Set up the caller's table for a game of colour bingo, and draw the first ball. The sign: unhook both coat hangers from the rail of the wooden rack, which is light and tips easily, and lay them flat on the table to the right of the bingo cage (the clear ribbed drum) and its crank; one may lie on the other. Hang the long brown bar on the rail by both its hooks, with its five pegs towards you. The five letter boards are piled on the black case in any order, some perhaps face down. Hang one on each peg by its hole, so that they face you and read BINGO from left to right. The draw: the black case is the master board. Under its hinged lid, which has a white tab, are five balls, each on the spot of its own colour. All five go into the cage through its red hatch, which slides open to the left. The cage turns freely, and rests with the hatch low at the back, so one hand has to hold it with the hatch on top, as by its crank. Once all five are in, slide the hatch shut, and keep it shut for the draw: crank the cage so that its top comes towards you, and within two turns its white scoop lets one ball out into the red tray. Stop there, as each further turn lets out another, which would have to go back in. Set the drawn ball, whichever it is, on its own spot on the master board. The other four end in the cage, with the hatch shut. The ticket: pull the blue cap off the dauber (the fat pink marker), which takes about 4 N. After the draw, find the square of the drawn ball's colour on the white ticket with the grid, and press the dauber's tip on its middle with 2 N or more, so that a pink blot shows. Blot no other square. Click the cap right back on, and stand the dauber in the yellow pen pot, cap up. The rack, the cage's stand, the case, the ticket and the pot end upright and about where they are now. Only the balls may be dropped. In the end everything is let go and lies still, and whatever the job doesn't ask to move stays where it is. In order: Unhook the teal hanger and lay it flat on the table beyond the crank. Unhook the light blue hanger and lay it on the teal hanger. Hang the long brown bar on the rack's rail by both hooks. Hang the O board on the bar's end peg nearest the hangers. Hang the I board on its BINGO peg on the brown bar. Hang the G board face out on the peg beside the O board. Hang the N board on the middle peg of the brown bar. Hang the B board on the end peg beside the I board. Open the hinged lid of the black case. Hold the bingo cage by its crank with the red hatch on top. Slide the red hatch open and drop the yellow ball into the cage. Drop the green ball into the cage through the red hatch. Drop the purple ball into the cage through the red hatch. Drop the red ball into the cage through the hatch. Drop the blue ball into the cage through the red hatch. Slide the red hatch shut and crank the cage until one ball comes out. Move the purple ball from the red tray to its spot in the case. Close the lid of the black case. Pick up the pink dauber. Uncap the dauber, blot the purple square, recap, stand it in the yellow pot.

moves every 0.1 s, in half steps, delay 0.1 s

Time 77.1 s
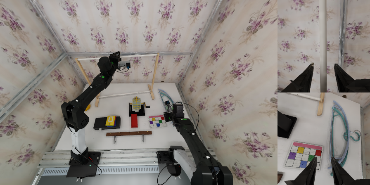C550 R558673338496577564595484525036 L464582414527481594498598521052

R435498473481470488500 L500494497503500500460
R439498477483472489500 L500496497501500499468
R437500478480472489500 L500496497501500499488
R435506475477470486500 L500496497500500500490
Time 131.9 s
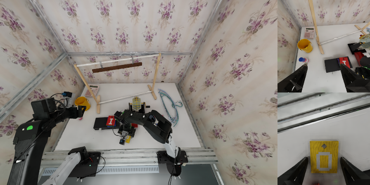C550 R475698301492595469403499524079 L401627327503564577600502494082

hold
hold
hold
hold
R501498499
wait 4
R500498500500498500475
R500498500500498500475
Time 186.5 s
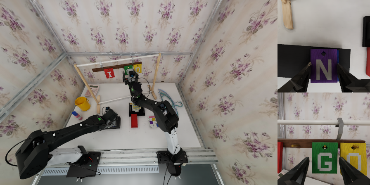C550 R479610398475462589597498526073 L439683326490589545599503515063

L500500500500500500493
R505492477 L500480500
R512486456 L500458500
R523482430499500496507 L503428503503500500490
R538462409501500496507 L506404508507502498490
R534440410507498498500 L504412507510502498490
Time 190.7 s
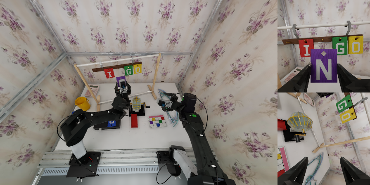C550 R541631349446536576523419554079 L464614373473475593596505529063

L490470524510502496490
L496476524510504496490
L502478524508506497490
L506482525508506497490
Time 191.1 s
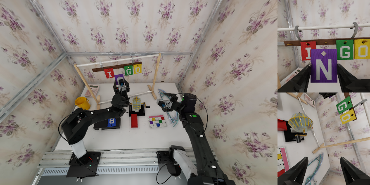C550 R541631349446536576523419554079 L461612375470473592595504532063

L506482525507506498490
L507482521507506498490
L509484514507508498490
L510484510507508498490
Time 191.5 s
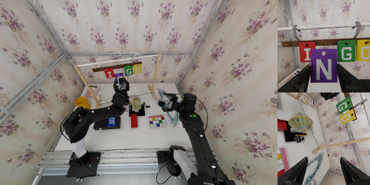C550 R541631349446536576523419554079 L461612378469473591594503533063

L509484508506508497490
L509484508506506497490
L507484507506506497490
L506486506506506497490
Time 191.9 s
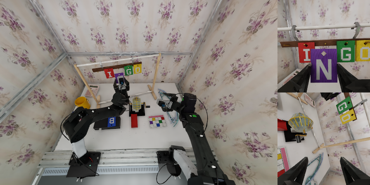C550 R541631349445536576523419554079 L461612379470472591595503532063

L504492504
L503496503
hold
hold
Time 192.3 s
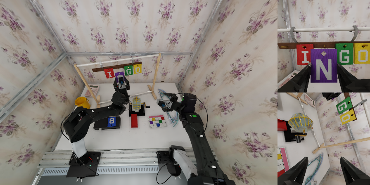C550 R541631349445536576523419554079 L462610380472470591596501529063

hold
hold
L496490513499498501490
L492476526
L489472534497496500490
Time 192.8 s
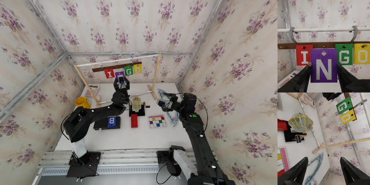C550 R541631349445536576523419554079 L462609380472470591596501529063

L488478536
L493498533
L496512533494502503490
L500516523496502504490
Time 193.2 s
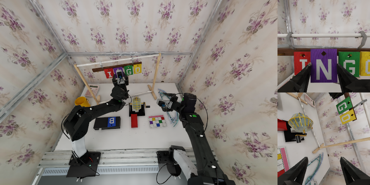C550 R541631349445536576523419554079 L460604386470470591595500531063

L500512520
L500504517
L497500517
L495500517
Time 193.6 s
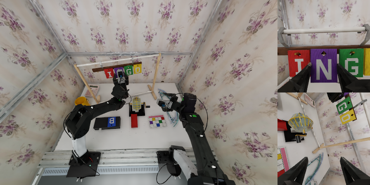C550 R541631349445536576523419554079 L460607389471472591595502531063

L493502516
L495504517
L497502514
L499502507
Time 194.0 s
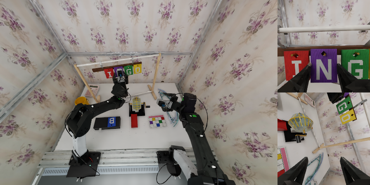C550 R541631349445536576523419554079 L458607392471471591595502531063

L500500503
hold
hold
hold
L499498499500500500514
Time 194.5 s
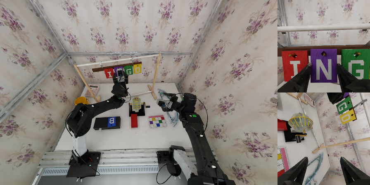C550 R541631349445536576523419554079 L458607393472471592595502530063

L499498499500500500511
L499498499500500500508
hold
hold
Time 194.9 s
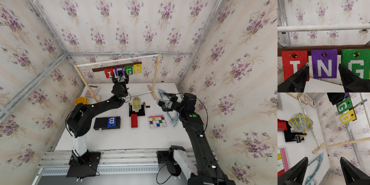C550 R541631349445536576523419554079 L459607393472471592595502530074

hold
L504492479
L511486457
L515484430496498499506
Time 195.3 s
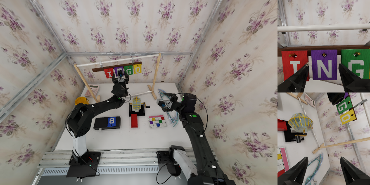C550 R541631349445536576523419554079 L459607393472472592595502530074

L513478406494498497506
L509470414497498494500
L489492420487496493500
L475526425476494493500
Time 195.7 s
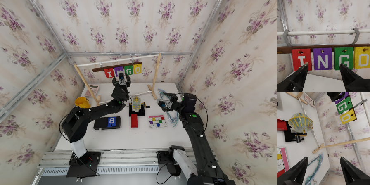C550 R541631349445536576523419554079 L462605382474474593596502528079

L475540440474494495500
L474550441470496493500
L474562441466498492500
L472568442465496493500
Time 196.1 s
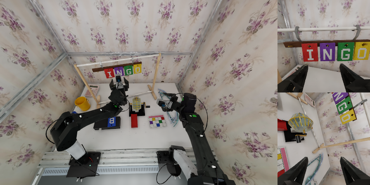C550 R541631349445536576523419554079 L459609374473485595596503528079

L471570438465496491500
L471576435462496491500
L471578441462498493500
L467580437460496495500
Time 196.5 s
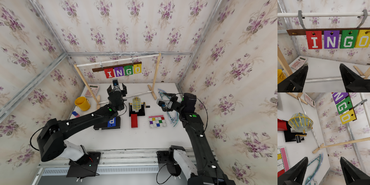C550 R541631349445536576523419554079 L456616367473500596596502527079

L464586434459496494500
L468582435462498496500
L467584431460498495500
L466588428459500496500
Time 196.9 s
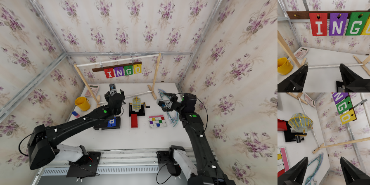C550 R541631349445536576523419554079 L453625360474519595596502526079

L469578434462500496500
L467580431462500496500
L464580428460500495500
L467572431465500496500
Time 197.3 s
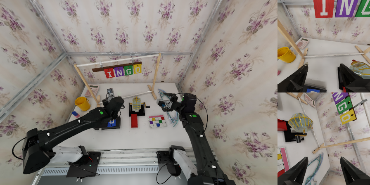C550 R541631349445536576523419554079 L448637351476539589597502525079

L466574428463500495500
L466576428462500493500
L468570433465500496500
L467570431465502496500
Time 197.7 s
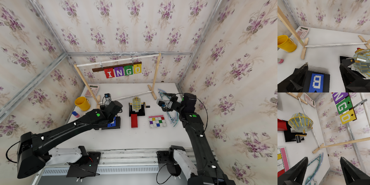C550 R541631349445536576523419554079 L445647342479556580597502524079

L465572430463502495500
L467566437467502496500
L471568444472500498500
L472568454476500499500
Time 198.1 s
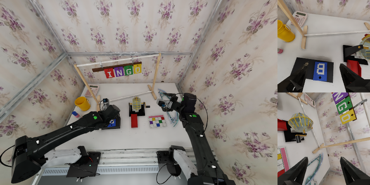C550 R541631349445536576523419554079 L442656333484570570598501521079

L473568459479498502500
L477546472487498502500
L484536482493498502500
L484532490
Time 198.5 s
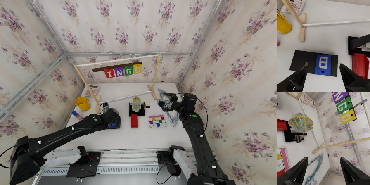C550 R541631349445536576523419554079 L440665328485577562598503521079

L486532495
L487530496
L490524499
L490524499
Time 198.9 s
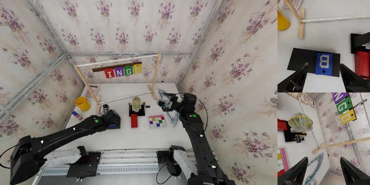C550 R541631349445536576523419554079 L439669327485578560598503521079

L492524500
L489526500
L489524500
L490518499
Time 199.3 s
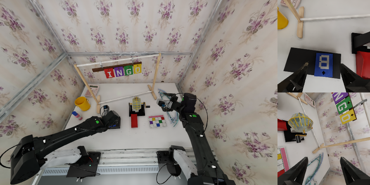C550 R541631349445536576523419554079 L440672327486578561598502521079

L489512500
L487508499
L486508497
L486510497502498507500
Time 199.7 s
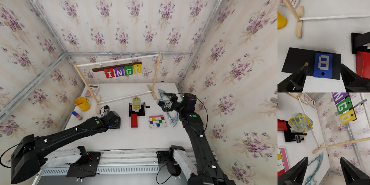C550 R541631349445536576523419554079 L440673327486578561598501521079

L486510497502498507500
L486506497
L490502499
L493498502
